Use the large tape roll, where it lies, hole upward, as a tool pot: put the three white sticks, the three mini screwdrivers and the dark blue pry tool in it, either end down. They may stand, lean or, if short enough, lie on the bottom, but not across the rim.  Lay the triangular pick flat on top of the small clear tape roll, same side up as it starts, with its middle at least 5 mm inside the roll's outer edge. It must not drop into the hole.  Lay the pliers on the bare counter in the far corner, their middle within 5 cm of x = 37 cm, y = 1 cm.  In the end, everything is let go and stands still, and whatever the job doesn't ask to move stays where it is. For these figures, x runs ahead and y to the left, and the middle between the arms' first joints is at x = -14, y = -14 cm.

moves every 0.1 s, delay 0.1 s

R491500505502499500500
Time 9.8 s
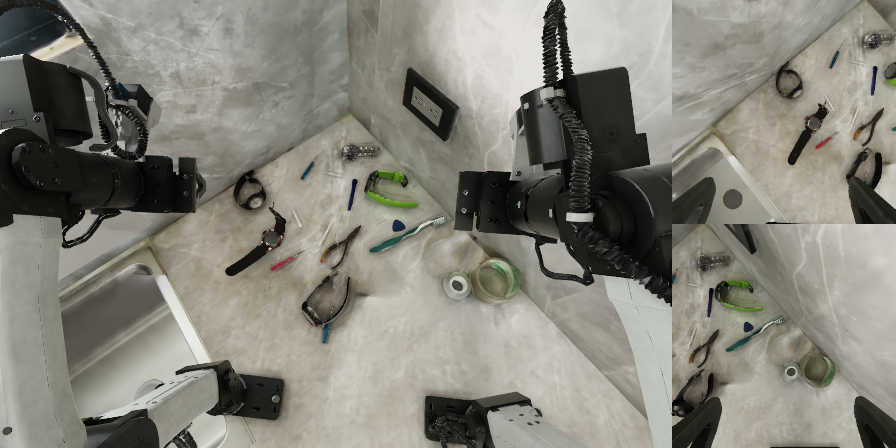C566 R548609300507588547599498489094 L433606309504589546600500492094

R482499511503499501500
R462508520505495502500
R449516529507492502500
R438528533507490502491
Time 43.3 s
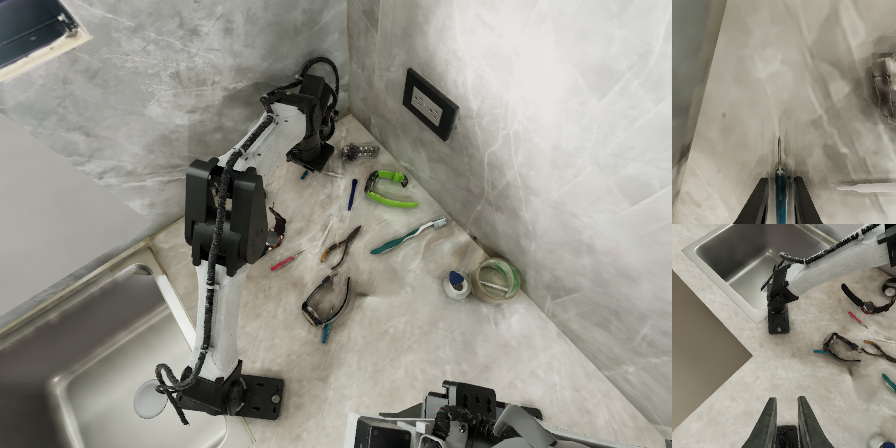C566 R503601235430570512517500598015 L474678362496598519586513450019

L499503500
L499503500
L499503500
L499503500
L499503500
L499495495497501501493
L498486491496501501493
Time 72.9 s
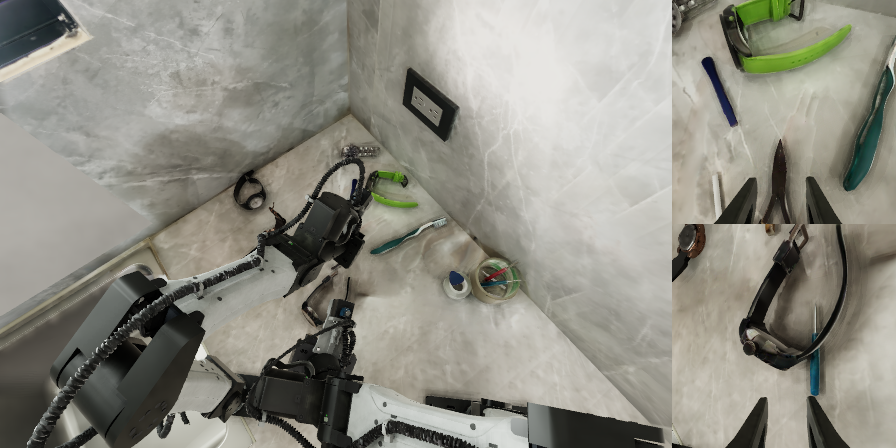C566 R479672264480582554590537477028 L499671315539578549577501437035

R505502502 L500497501
R503501501 L500497501
R502501500 L500497501
R502500499 L500497501
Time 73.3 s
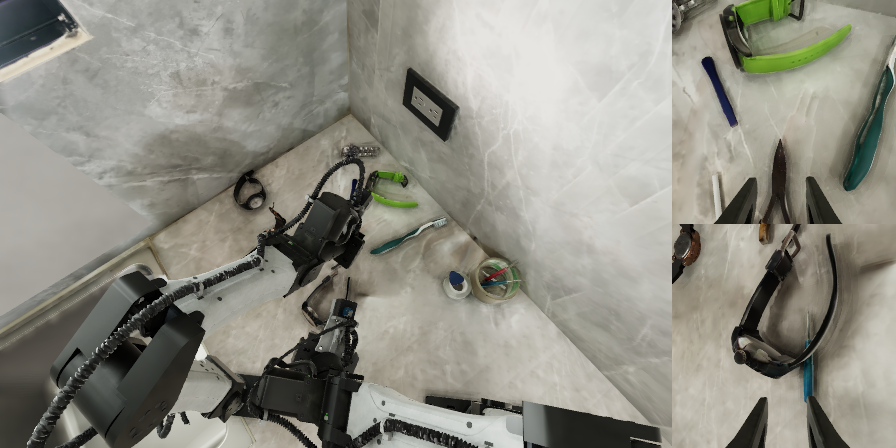C566 R481673265483581556590536476028 L499672315539578549577501437035

R502501499 L500498501
R502501499 L500498500
L500497501
L500498500
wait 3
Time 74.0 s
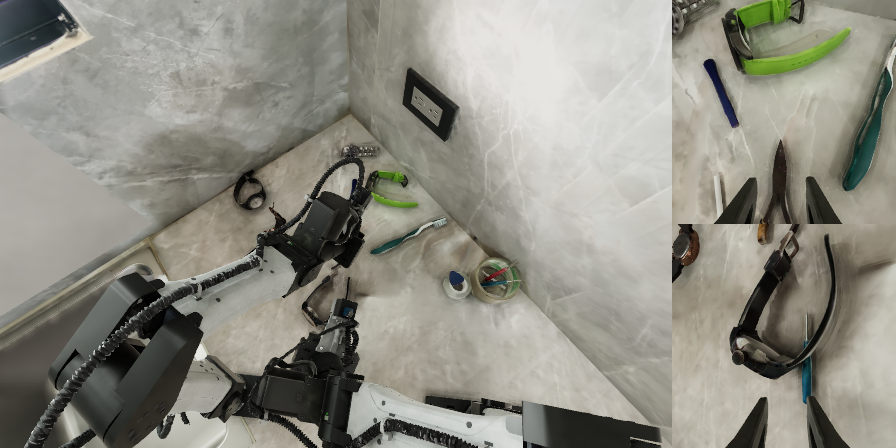C566 R481673265483581556590536476028 L499671315539578549577501437035

hold
R501505500499500498500 L498507499498500501500
R502510500499499496500 L496513498497501502500
R504514500498499494500 L495518496496501503500
R504516501498499493500 L494522495495501504500
R504514500498499494500 L495524493494502504500
R503512499499499495500 L496525494494501504500
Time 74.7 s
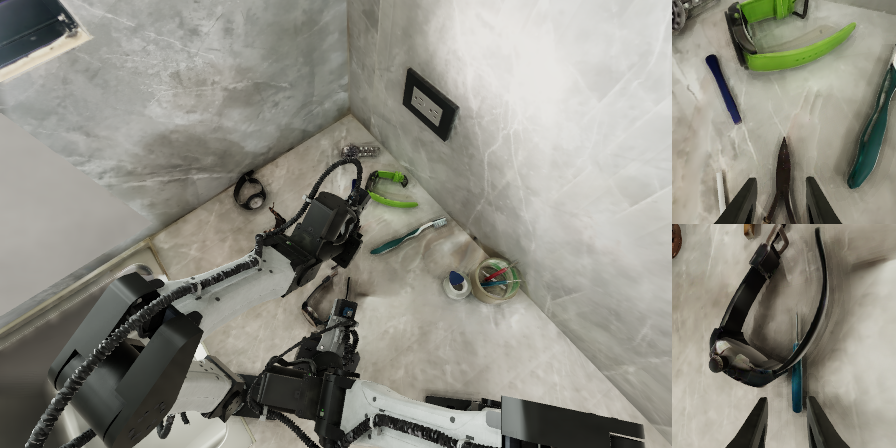C566 R483677265488582556592531475028 L497672315539578549578501437035

R501509499499498496500 L496525494494501504500
R501508499499498496500 L497524494494501504500
R501507499499498496500 L498522495495501503500
R501507499499498497500 L498520495495501503500
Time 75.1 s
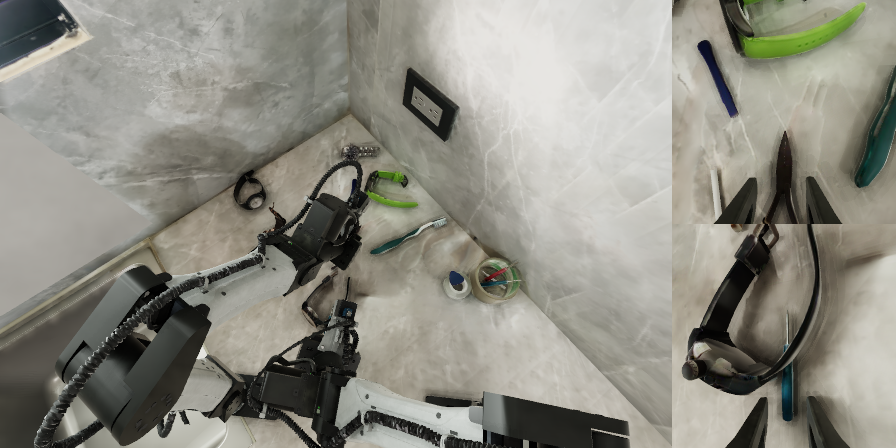C566 R484679265490583555593528475028 L497675315537580546578501437035

R501508499499498496500 L498518495496501503500
R501507499499498496500 L498517495496501503500
R501507498498498497500 L498516495496501503500
R501507498498498497500 L498516496496501503500
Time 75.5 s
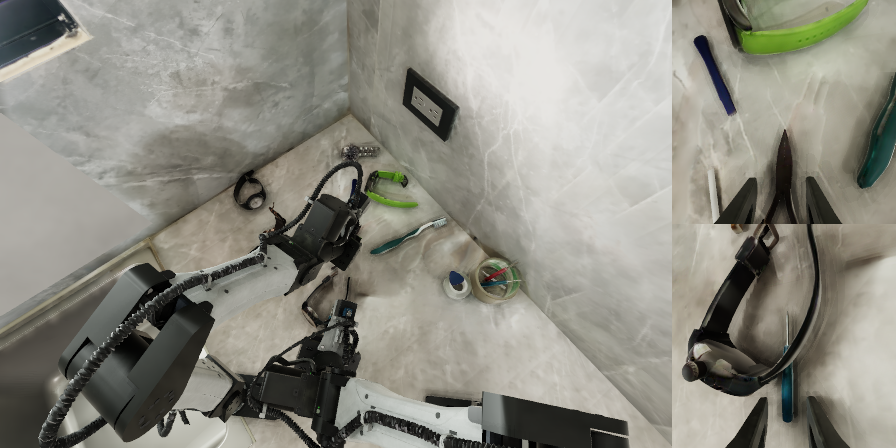C566 R484679265491583556593528475028 L497676315537581546578501437035

R501507498498498497500 L498516496496501503500
R501508498498498497500 L498516495496501503500
R501507498498498497500 L499513496497501502500
R501507498498499497500 L499507498
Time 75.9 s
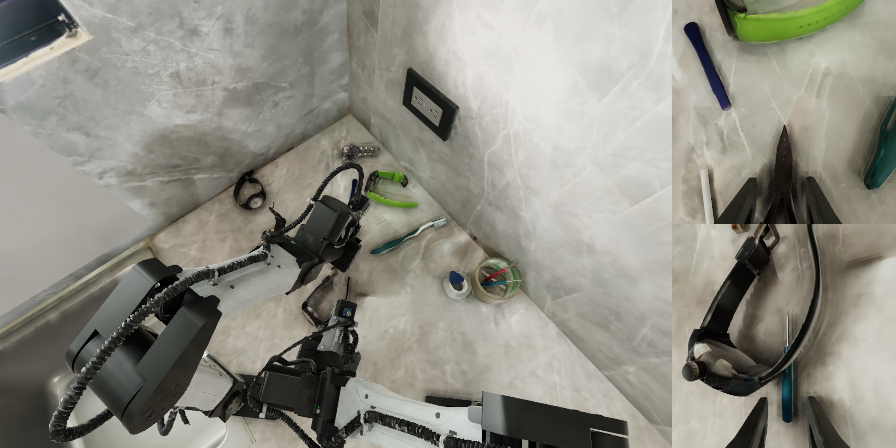C566 R484679265491583556593527475028 L496678314536582544578501437035

R501507498498499497500 L499506497
R501507498498499497500 L498505497
R501507497498499497500 L498505496
R501507497498499497500 L498505496
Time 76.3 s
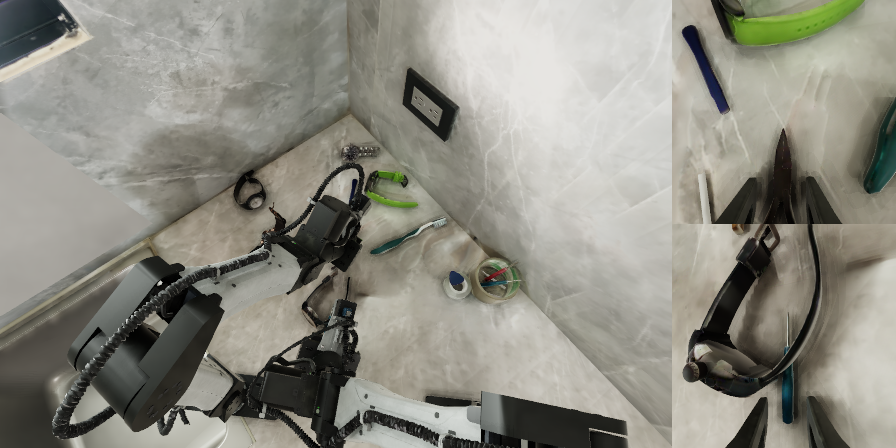C566 R484679265491582556593527475028 L497678315536582545577500436035

R501507497498499497500 L497505496
R501507497497499497500 L498505496
R501507497497499498500 L498505496
R501507497497499498500 L497505496
R501507496497498498478 L498505496498500501472
R501507496497498498478 L498505496498500501472
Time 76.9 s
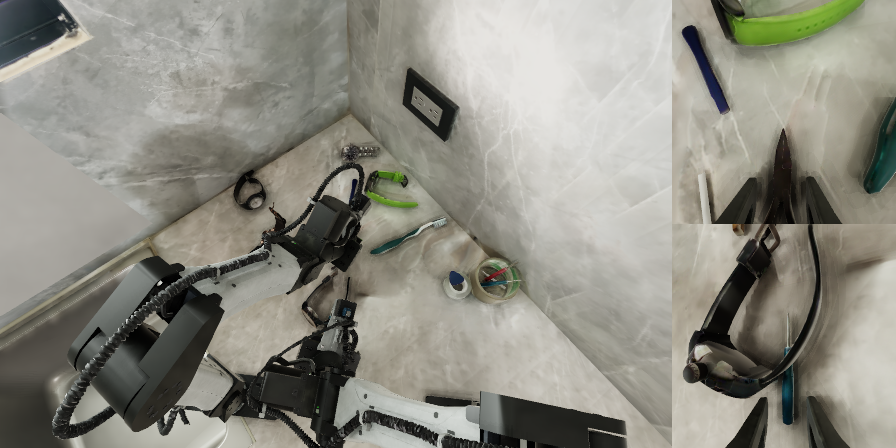C566 R484679266491582556593527475022 L497678315536582545577500436027

R500506496497499498490 L497505496497500502488
R500505497497499499500 L497505496497500501494
R500504497497499499500 L497505496497500501494
R500504497497499499500 L497505496497500501494
R500505497497499499500 L497505496497500502490
R500504497497499499500 L497505496
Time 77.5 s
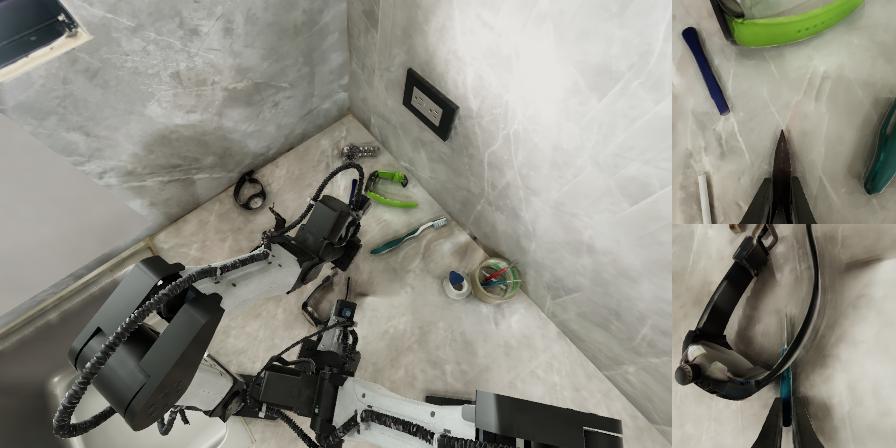C566 R484680266492582556593526475007 L497678315537582545577501436014

R499502496497499500492 L494501491495500503490
R499500496497499500492 L491496487493500505490
R498498491496499501493 L487478496493501504490
R497497485495499501493 L484459505494501504490
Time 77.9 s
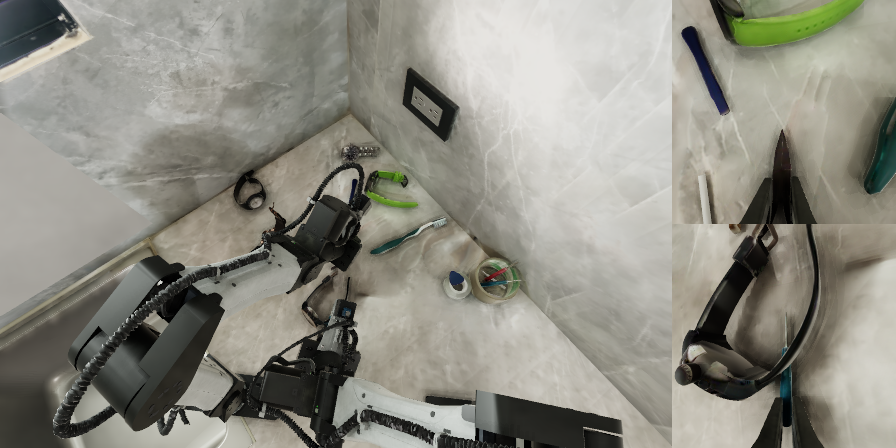C566 R484680266492582556593526475007 L497678315537582544577501436014

R496495478492499502493 L480447531498500501490
R495493473490500502493 L482437556505500497490
R493492469489500503493 L483440573509500495490
R492490468490501504493 L482454576509501496490
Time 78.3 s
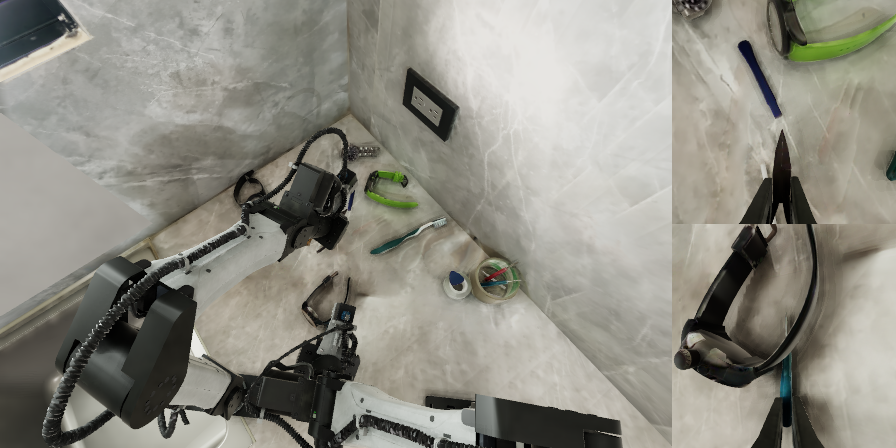C566 R484680263492583555594525475007 L489668325533585541579499439014

R493491469492501503493 L482473574506502498490
R494492470493501502493 L481479574505502498490
R499485474494500500493 L484484573508502497490
R504478480495500498493 L486487571510501497490
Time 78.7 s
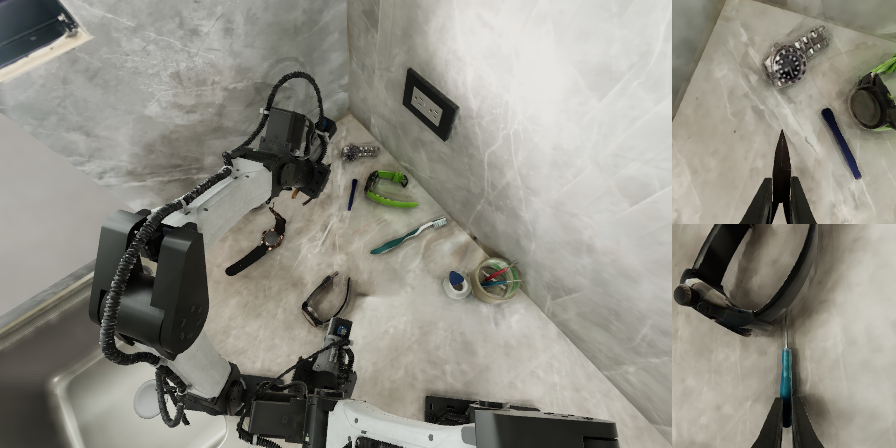C566 R482679255491586550594524475007 L481664350532584544581500441014

R517461487493496495493 L493500552509502497490
R527444492492491493493 L498508539509502497490
R542438500487482491493 L503505525508502498490
R555444506483474487493 L504497522508502498490
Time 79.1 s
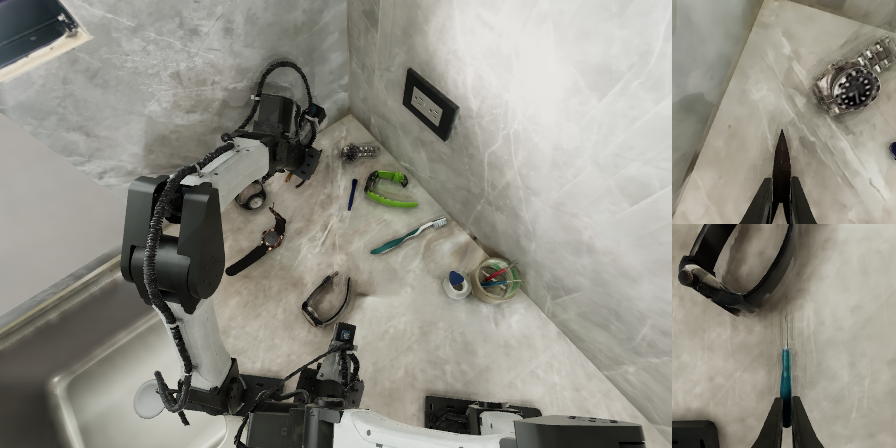C566 R487671251494590543596517478007 L476673362532584543581499441014

R569457510480469482493 L504486520509501497490
R572464507479465480493 L504479520510501497490
R571467505478462482493 L504476519510500497490
R569467505479461484493 L504476518510500497490
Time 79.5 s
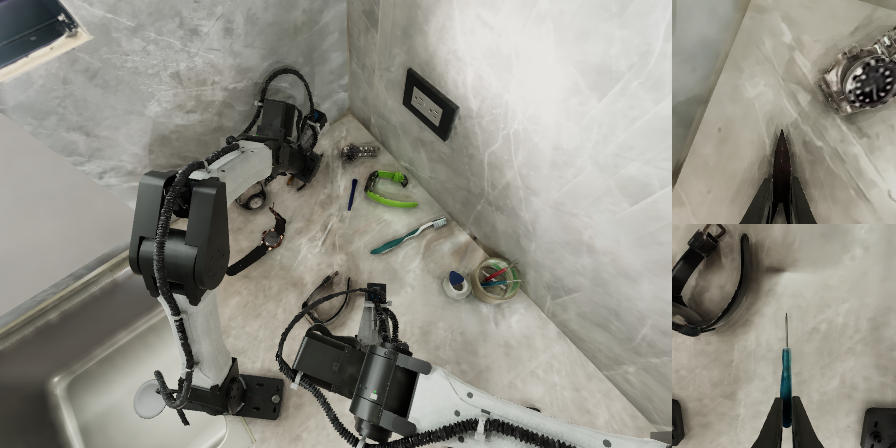C566 R507660258502597525600499495007 L476677362533584543580499441014

R568467507479460486493 L504477517509500497490
R567468509480459487493 L504477517509500497490
R566470512481458488493 L503479515508500498490
R566472514481458487493 L502481513506500498490
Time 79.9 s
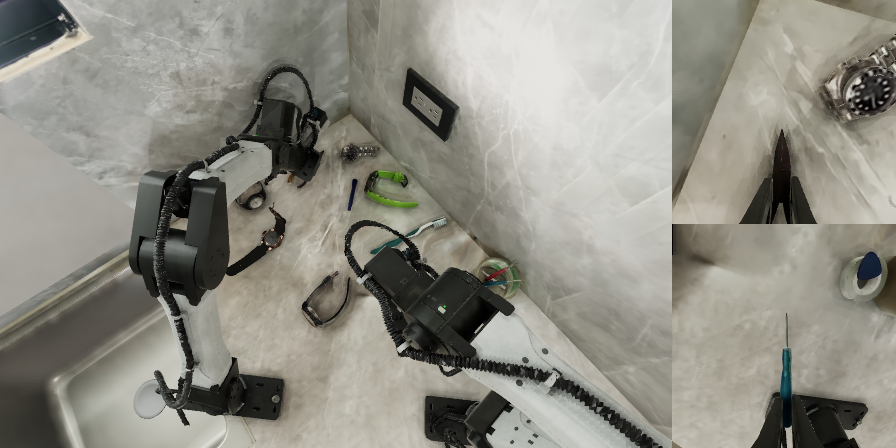C566 R530652265513599506597486522007 L476675364534583545580500440014

R566476517481458485493 L502483510505500499490
R568478522482458483493 L501487506503500499490
R567481524484460483493 L501493502
R564482527485462483493 L500495500
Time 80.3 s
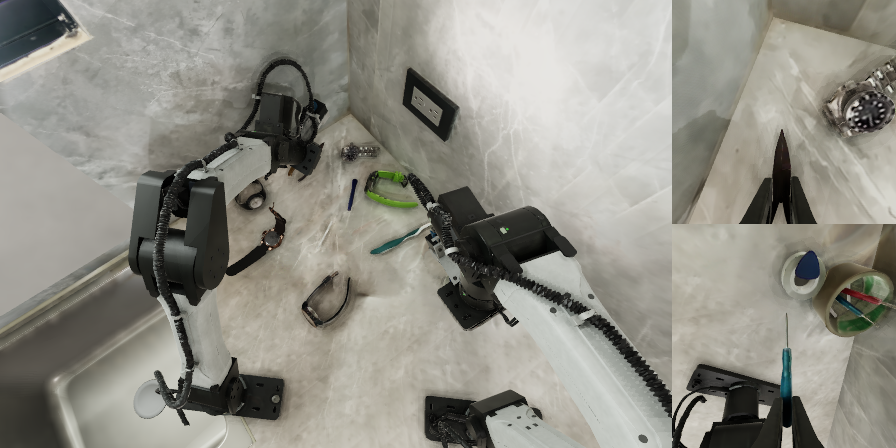C566 R551648272525597493583482552007 L477672367535580548580501440014

R551494523488468485493 L500495500
R540505521492474487493 L500495500
R525509514496482492493 L500496499
R516511507497489495493 L500497499
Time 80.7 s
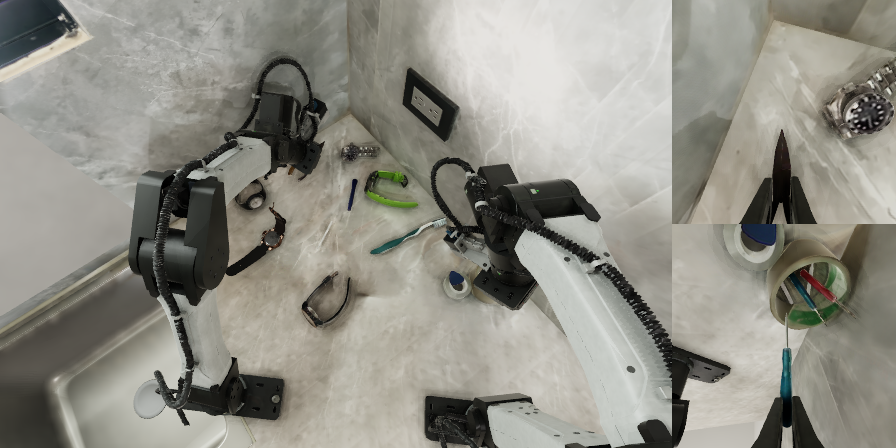C566 R565648278538592487566483573007 L477672367535580549580501440014

R509506504499494497493 L500497499
R505501504501496498493 L500497499
R504498504502498498493 L500497498
R503497503502498498493 L500498498
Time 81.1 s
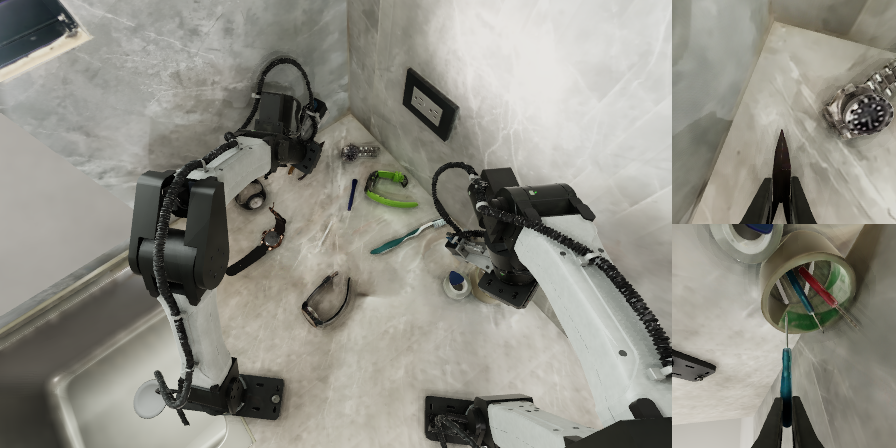C566 R568652279541590486560485579007 L477672367535580549580502440014

R503497502502499498493 L500498498
R503497502502499498493 L499499498
R502497502 L499501498
R502497501 L500502498
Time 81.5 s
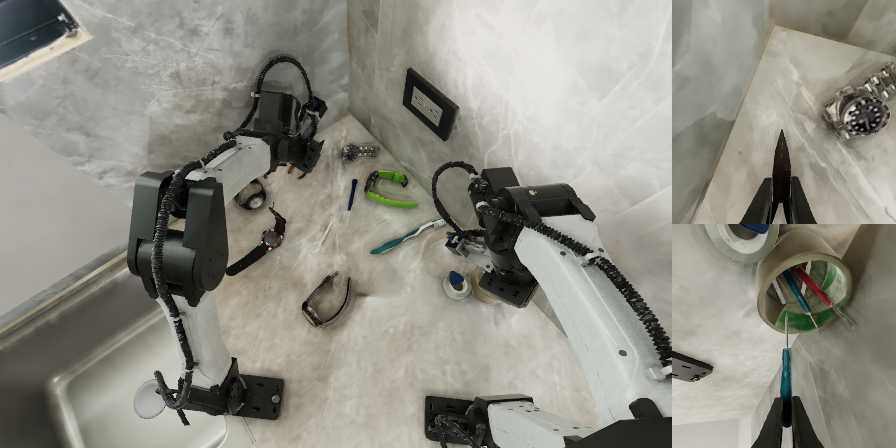C566 R569652279542590487559484579007 L477671367535580549580502440014

R501498500 L500502498
R500498500 L500502499
hold
R500498500
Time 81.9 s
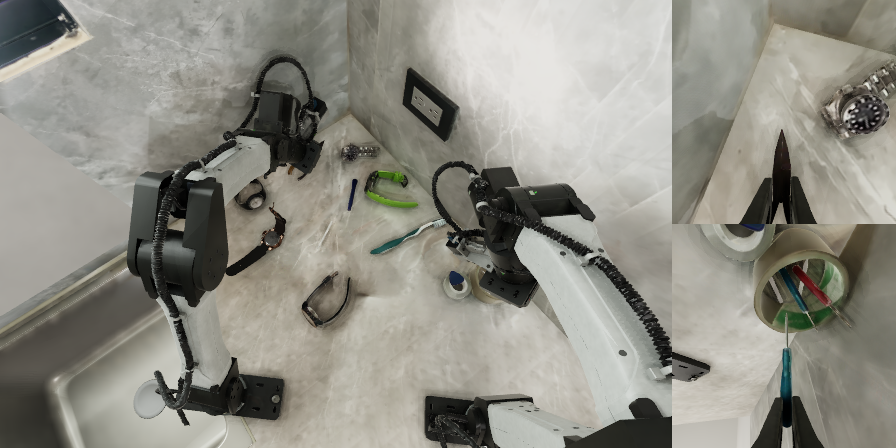C566 R569652279543590488558483580007 L477671367535580549580502440014

hold
hold
hold
hold
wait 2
